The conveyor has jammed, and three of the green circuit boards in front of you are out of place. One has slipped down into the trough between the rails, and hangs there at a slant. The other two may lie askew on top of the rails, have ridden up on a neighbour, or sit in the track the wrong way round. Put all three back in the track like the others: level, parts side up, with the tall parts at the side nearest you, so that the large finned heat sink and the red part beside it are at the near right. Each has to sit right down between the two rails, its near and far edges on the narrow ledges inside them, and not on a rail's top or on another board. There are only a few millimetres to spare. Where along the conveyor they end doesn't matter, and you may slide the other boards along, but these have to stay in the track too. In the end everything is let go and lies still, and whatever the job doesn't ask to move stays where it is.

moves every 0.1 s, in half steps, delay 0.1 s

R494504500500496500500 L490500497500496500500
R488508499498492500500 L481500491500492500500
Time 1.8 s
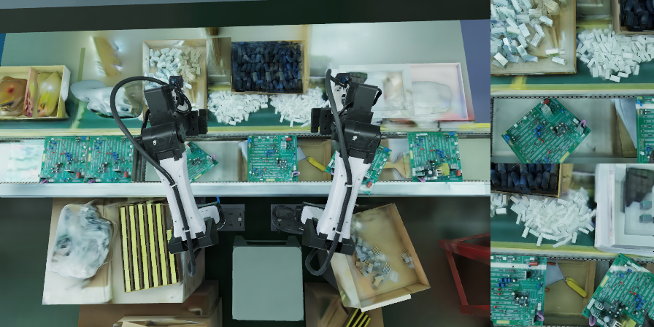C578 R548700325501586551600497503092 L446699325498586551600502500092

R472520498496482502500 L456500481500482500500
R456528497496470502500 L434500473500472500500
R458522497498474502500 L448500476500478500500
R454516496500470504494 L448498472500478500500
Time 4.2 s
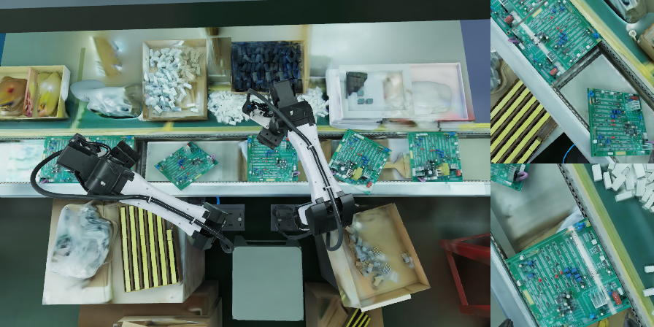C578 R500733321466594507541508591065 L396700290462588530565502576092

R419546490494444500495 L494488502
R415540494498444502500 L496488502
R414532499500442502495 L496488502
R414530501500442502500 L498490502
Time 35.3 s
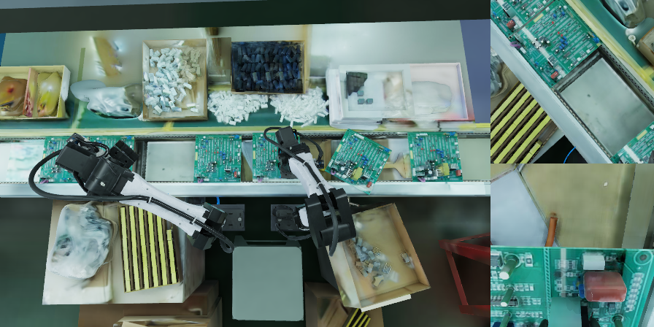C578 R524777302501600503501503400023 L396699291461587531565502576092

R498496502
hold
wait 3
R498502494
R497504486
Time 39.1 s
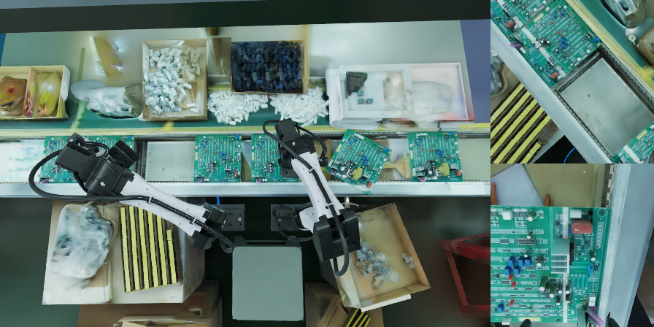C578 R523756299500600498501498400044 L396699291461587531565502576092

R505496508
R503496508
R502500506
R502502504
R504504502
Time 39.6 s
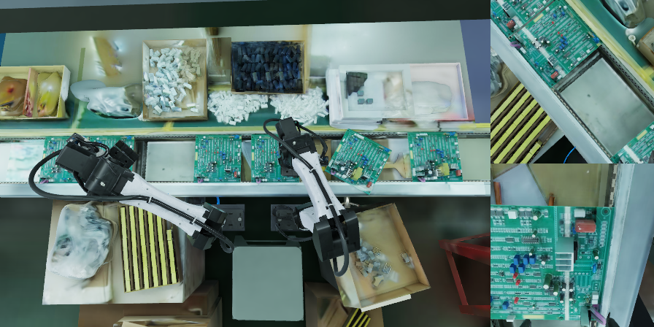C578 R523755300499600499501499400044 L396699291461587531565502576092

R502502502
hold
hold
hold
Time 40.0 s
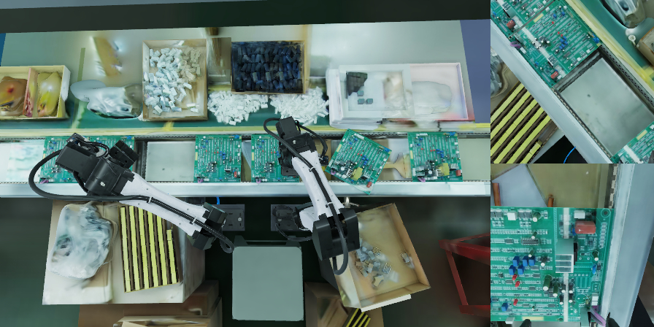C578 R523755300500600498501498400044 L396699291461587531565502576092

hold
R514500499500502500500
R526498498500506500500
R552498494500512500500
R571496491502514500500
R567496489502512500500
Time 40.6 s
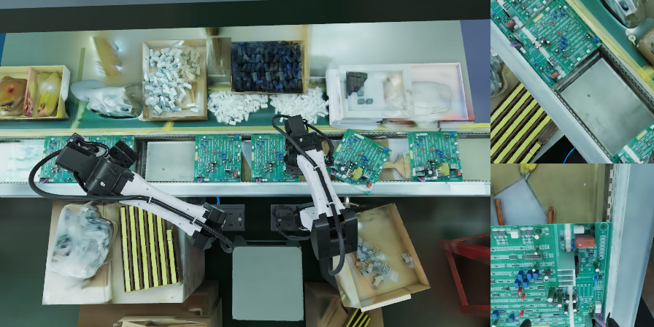C578 R531755301500600499492499400044 L396699291461587531565502576092

R569500483502510500508
R575504480500510500508
R581504478498512500500
R558508478496506500500
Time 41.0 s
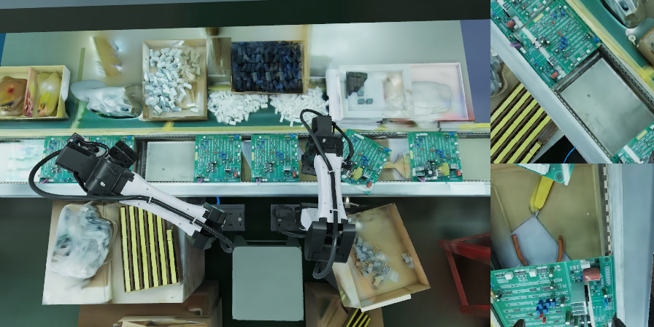C578 R545753301500600501479501402052 L396699291461587531565502576092

R557506480498504500500
R565506481498508500500
R577504482498512500500
R559502489498506500500
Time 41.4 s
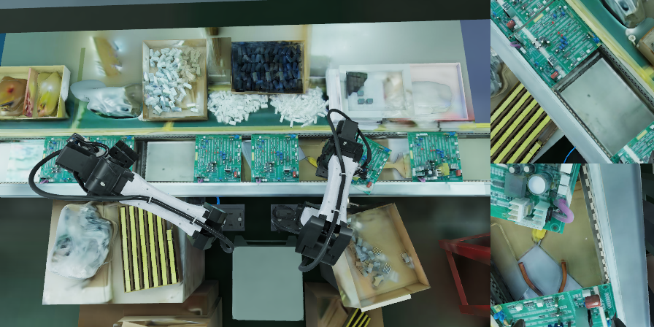C578 R556754297500600499470499405052 L396699291461587531565502576092

R562498495500506500508
R570496497502510500508
R580498496504512498500
R562498501504508498500
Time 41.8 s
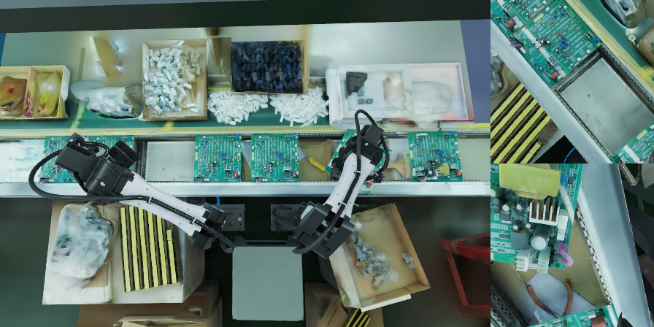C578 R568754296499600498461498408059 L396699291461587531565502576092

R554498502504506498500
R550498502502506498500
R550498502504508498500
R542498503504506498500
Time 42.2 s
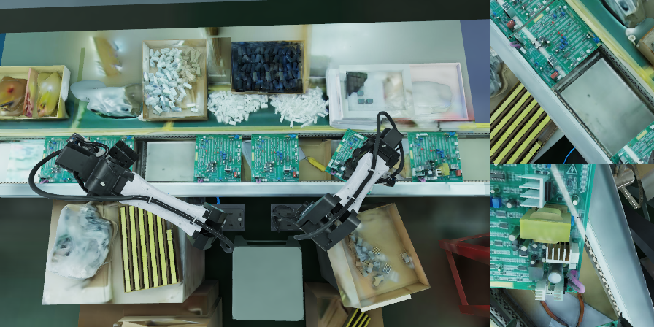C578 R577753295500600499456499410059 L396699291461587531565502576092

R536498501504506498500
R528498504
R524500504502504500505
R522500504502502500505
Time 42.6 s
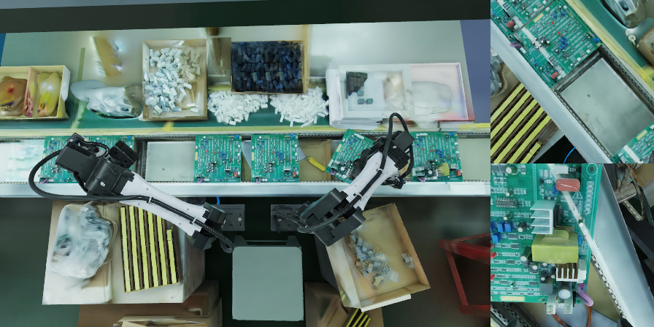C578 R582753295500600499453499412062 L396699291461587531565502576092

R520500504502504498500
R520498504
R520498504504504498500
R516500503
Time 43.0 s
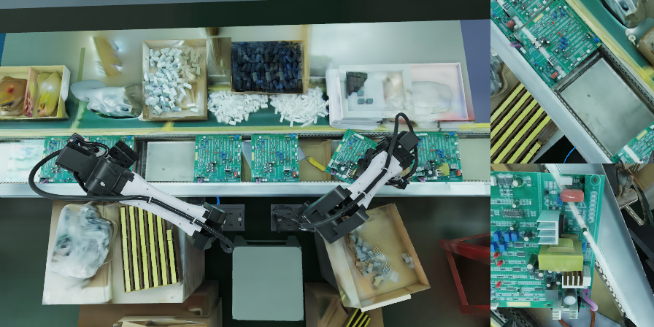C578 R584753295500600499451499413064 L396699291461587531565502576092

R508502503
R504500506
R504500506
R504500506
R504500506
R502500504
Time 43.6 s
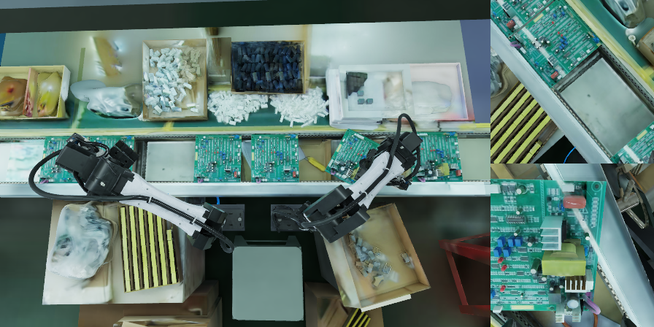C578 R585753295501600500451500413064 L396699291461587531565502576092

hold
hold
hold
R500522504
R500542504
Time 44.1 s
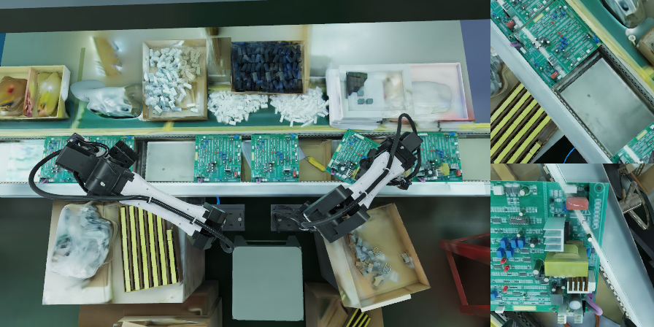C578 R587753296502600501451502413064 L396699291461587531565502576092

R492566497
R479578488493500509500
R479574488493500509500
R479562488493500509500
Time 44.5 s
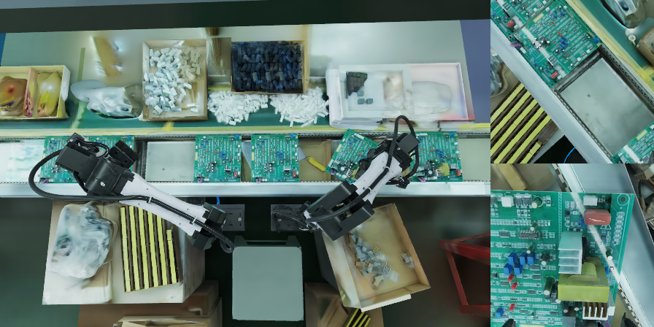C578 R589762297504600503451504413064 L396699291461587531565502576092

R479552488495500508500
R479546488494500506500
R479540488494500506500
R477536488494500506500
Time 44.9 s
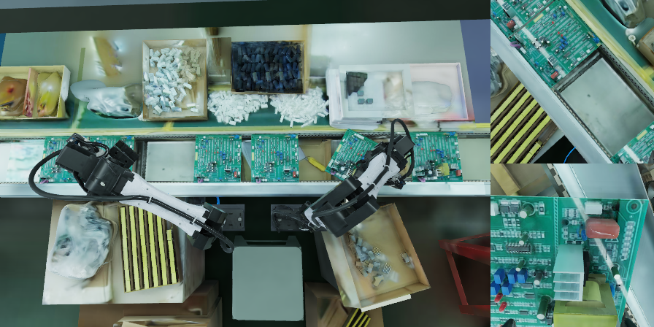C578 R589768297504600503451504413064 L396699291461587531565502576092

R479534488494500506500
R477538488494500506500
R477544486494500506500
R477548486493500509500
R477548486493500509500
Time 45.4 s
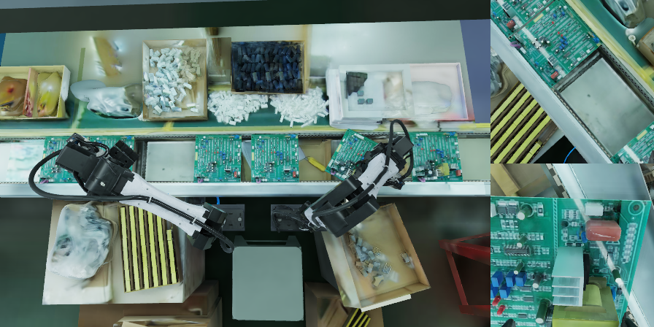C578 R589768297504600503451505413064 L396699291461587531565502576092

R477548486493500509500
R477548486493500509500
R477548486493500509500
R477548486493500509500
R477548486493500509500
R477548486493500509500
R477548486493500511500
R477548486491500511500
R477548486491500509500
R477548486493500509500
R477546486493500509500
R477548486491500511500
R500500500500500500500
hold
R500492500
R500492500
R498492500
R492494497498500502500
R485494491494500506500
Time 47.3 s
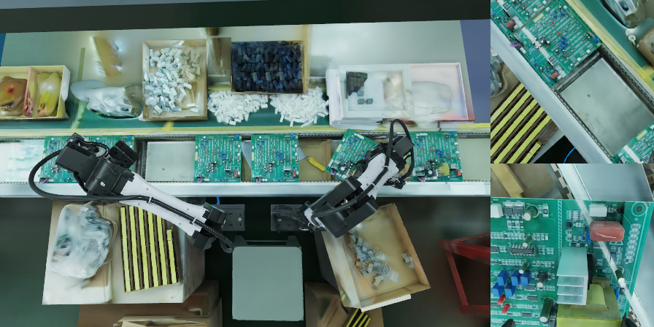C578 R589767298505600504451506413064 L396699291461587531565502576092

R481492489495500508500
R483500493494500506500
R486508495496500504500
R488516497
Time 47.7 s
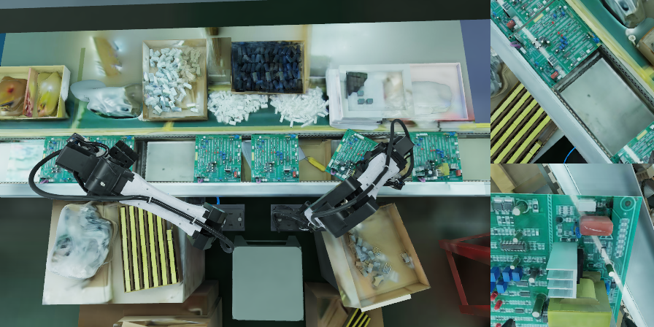C578 R588767297503600502451503413064 L396699291461587531565502576092

R486524495496500504500
R485524493496500504500
R481528489494500506500
R479530488494500506500
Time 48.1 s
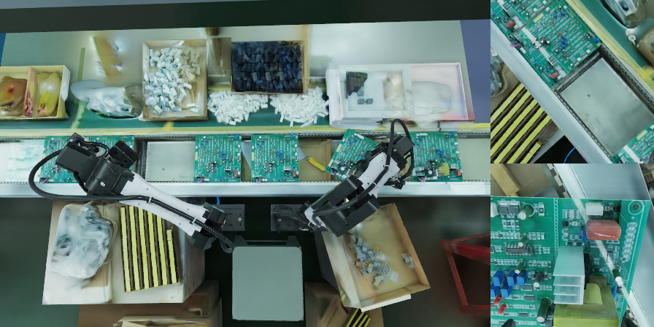C578 R589768298504600503451504413064 L396699291461587531565502576092

R477534490494500506500
R477538488494500506500
R477542488494500506500
R477542488495500508500
R477542486493500509500
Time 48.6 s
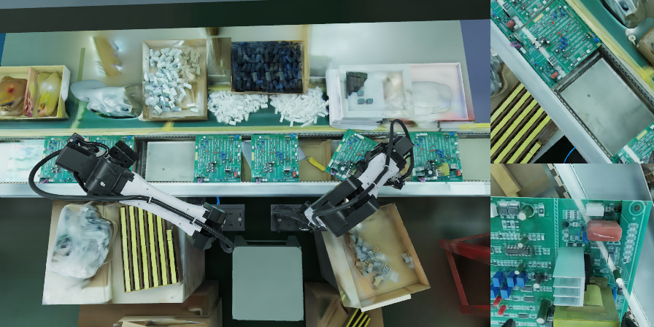C578 R589768298504600503451505413064 L396699291461587531565502576092

R477542488493500509500
R477542488493500509500
R477540488493500509500
R477542488493500509500
R477542488493500509500
R477542486493500509500
R479542486493500509500
R477542486493500509500
R477542488493500509500
R477542488493500509500
R477542488493500509500
R500500500500500500500
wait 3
R498496502
R498492502
R494490498498500502507
R488490495496500504507
R483490491496500504500
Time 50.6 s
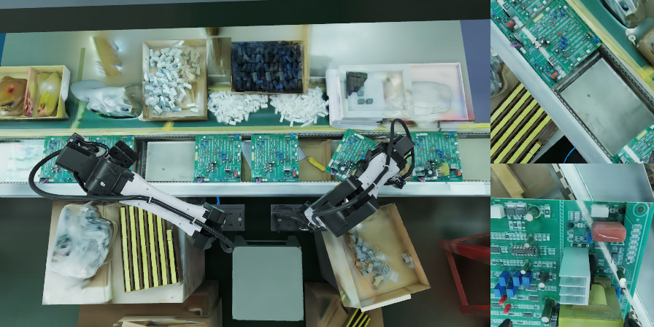C578 R589767298504600503451505413071 L396699291461587531565502576092

R481492491496500504500
R481492491496498504500
R483492493
R490490497
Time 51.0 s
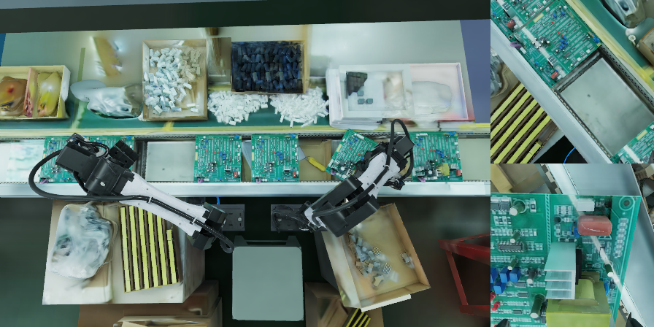C578 R588767296502600501451502413071 L396699291461587531565502576092

R492490499
R492490499
R492490499
R492490499
R494490500
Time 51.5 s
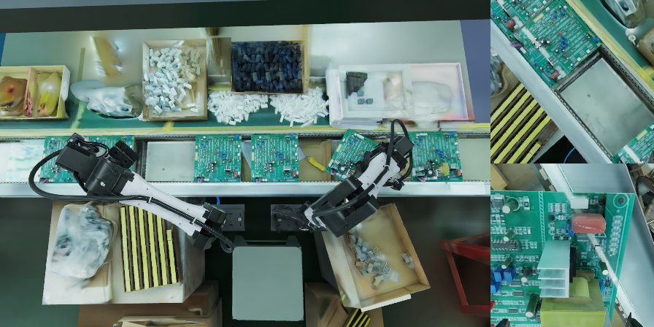C578 R587767296501600500451501413071 L396699291461587531565502576092

R496492502
R498496502
hold
hold
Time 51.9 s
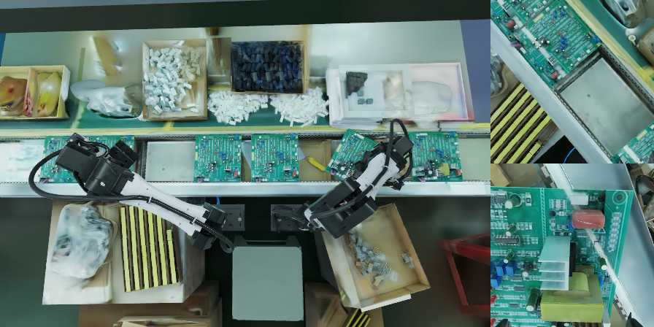C578 R586766296502600501451502413071 L396699291461587531565502576092

hold
R500502500
R500506500
R498512500
R496518498
R496524496498502502500
R492530495
R487536491494502506500
R485540487495502508500
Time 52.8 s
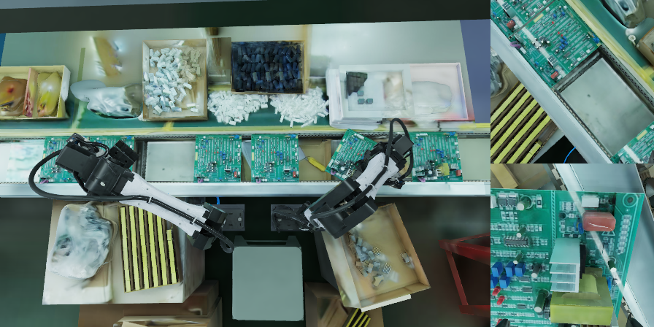C578 R588766297504600503451504413071 L396699291461587531565502576092

R485538487493502509500
R483540485493502509500
R485542487493502509500
R483540485493502509500
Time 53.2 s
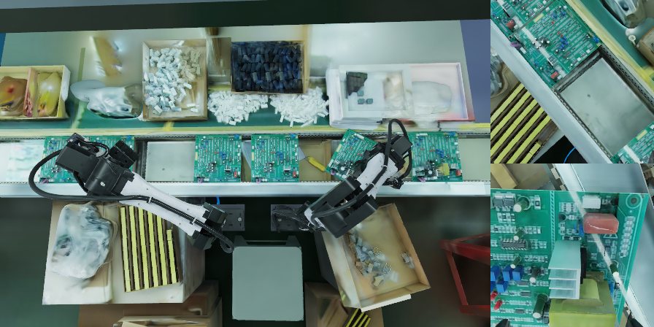C578 R587768297504600503451504413071 L396699291461587531565502576092

R483538485493502509500
R483536487493502509500
R485534487493500509500
R485532487495500508500
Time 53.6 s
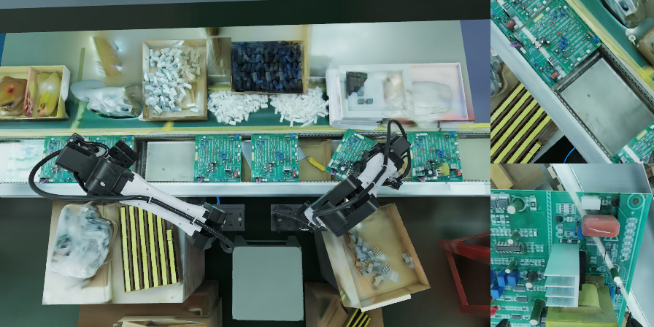C578 R587770297503600502451503413071 L396699291461587531565502576092

R485528487494500506500
R485528485494500506500
R485526487494500506500
R485526487494500506500
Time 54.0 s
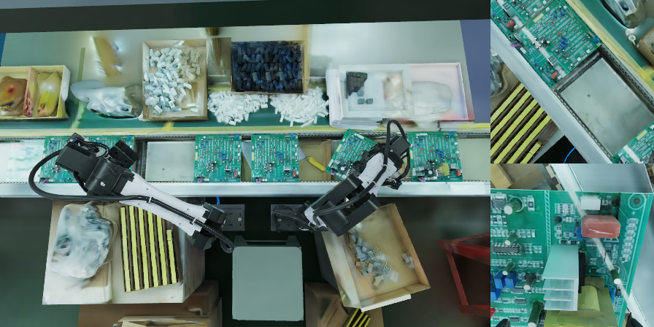C578 R587771297503600502451503413071 L396699291461587531565502576092

R489520489494500506500
R493514492
R498506496
hold
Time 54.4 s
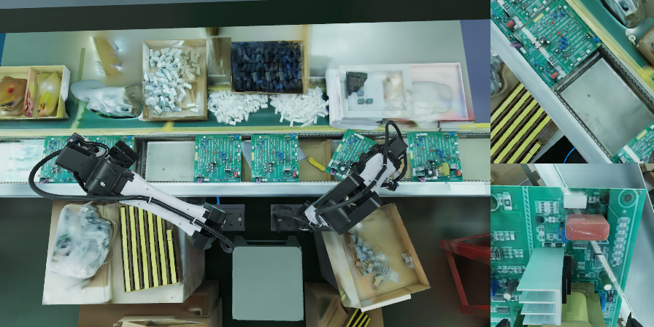C578 R585773296500600500451500413071 L396699291461587531565502576092

hold
hold
R500502500500500500460
R500500500500502500460
R500500500500502500460
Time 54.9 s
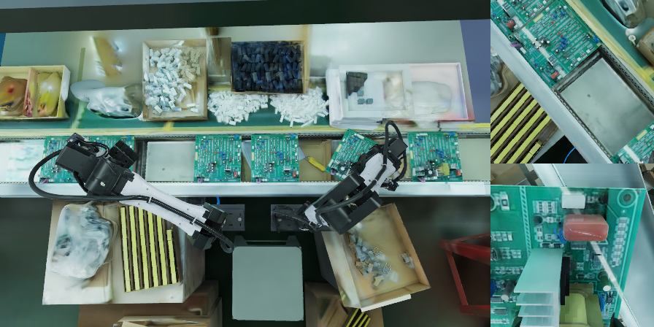C578 R585773296500600500451500413043 L396699291461587531565502576092

R500500498500500500460
R500500498500500500460
R500500498500500500460
R498496498
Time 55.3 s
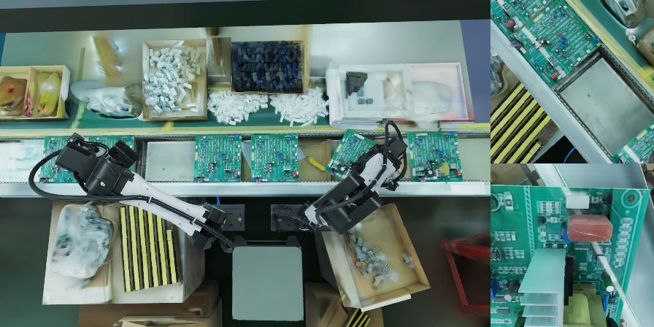C578 R585773296500600500451500413043 L396699291461587531565502576092

R498492496
R499482492
R501474490500496500490
R508470493502482498490
R520464500506470496490
R527466506510458493490
R533466512513450491490
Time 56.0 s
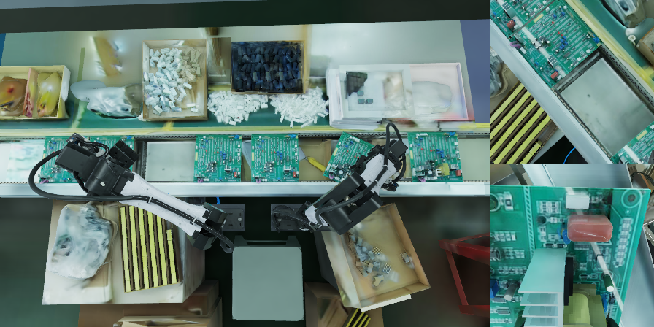C578 R584773293497600497461496408043 L396699291461587531565502576092

R536468523515444491490
R536470531515442491490
R534472548517448491490
R530478554516458493490
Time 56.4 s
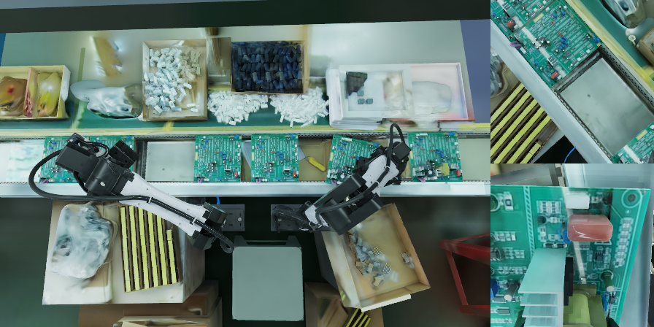C578 R586772294497600499486499401043 L396699291461587531565502576092

R526478548514472493490
R522482547512480493490
R517484545512484493490
R517484541512488493490
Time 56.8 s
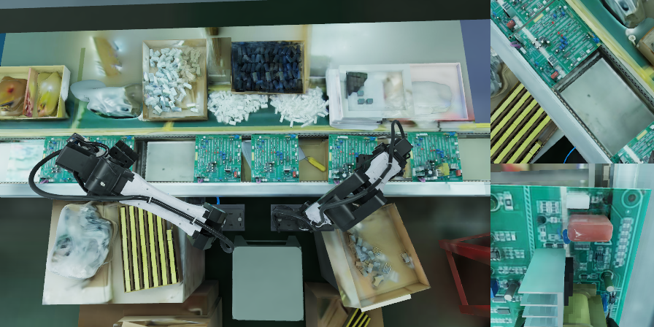C578 R587773297498600500497500400043 L396699291461587531565502576092

R515488535510492495490
R514494529510494495490
R514494529510494497490
R512498525508496497490
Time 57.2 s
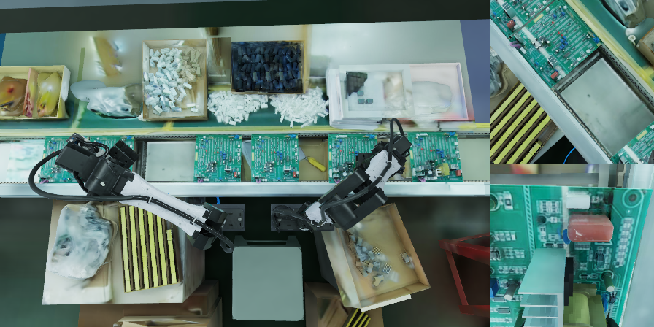C578 R587773298499600500498500400043 L396699291461587531565502576092

R512504523508496497490
R512504521508496497490
R512506521506494498490
R512506521506494498490
R512506521506496498490
R512506521506496498490
R512506521506496498490
R512506521506496498490
R512506521506494498490
R512506521506496498490
R512506521506496498490
R512506521506494498490
R512506521506496498490
R512506521506496498490
R512506521506496498490
R512506521506496498490
R512502521506494498490
R512500521508494497490
R512494523508494499490
R512486525508494501490
R512484525508494501490
R512482525510494501490
R510482523510496499490
R510482525510496499490
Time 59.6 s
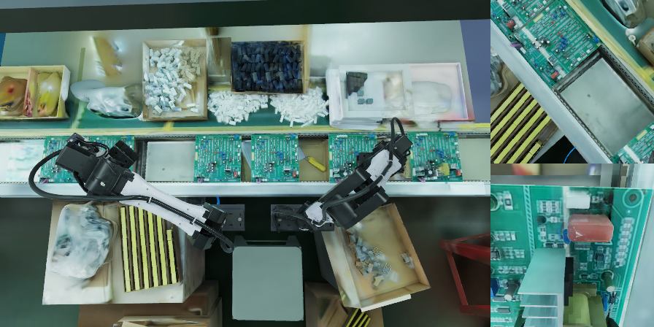C578 R588773298498600500499500400043 L396699291461587531565502576092

R510482523510496499490
R510482523510496499490
R510482523510496499490
R510482521508498499490
R507486514
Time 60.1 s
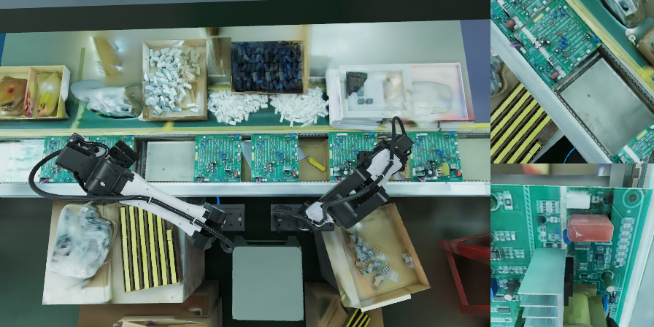C578 R589772300497600503500503400043 L396699291461587531565502576092

R504492506
R502496500
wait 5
R502502502
R502506502
R500510500
R500514498
R500518498
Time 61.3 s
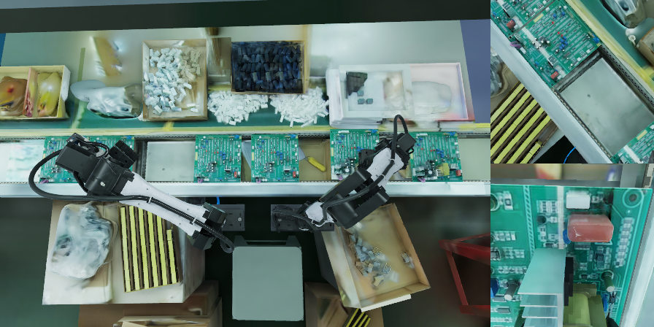C578 R589771301498600505500505400043 L396699291461587531565502576092

R498522496
R493524492
R491524489494500504490
R489524485494500504490
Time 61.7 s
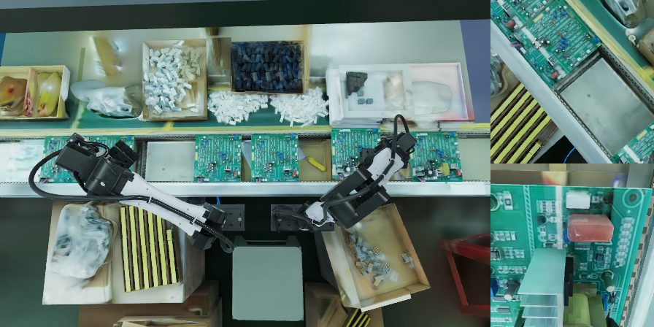C578 R590772302499600506500506400043 L396699291461587531565502576092

R489524481494500504490
R490522477494500502490
R490522473494500502490
R488522469494500504490
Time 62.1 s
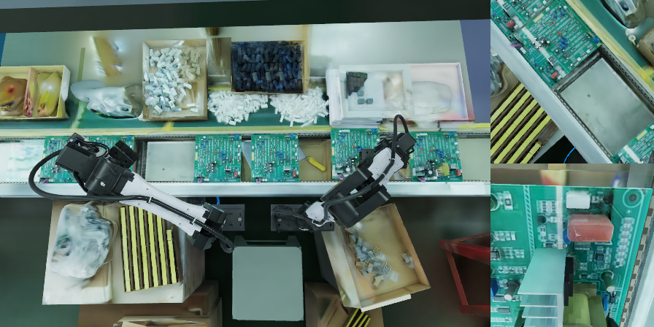C578 R590772302499600505501505400043 L396699291461587531565502576092

R489520467
R493518466
R494514468
R494512472
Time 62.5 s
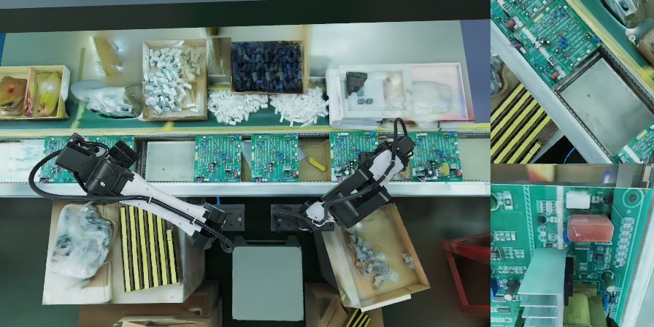C578 R590774299497600504501504400043 L396699291461587531565502576092

R492510475496500500490
R492512475494500498490
R492512475492502499490
R492514475490502501490
R492516475488502501490
R492518477488502499490
R492520479486502499490
R492522479486502499490
R493522481486502501490
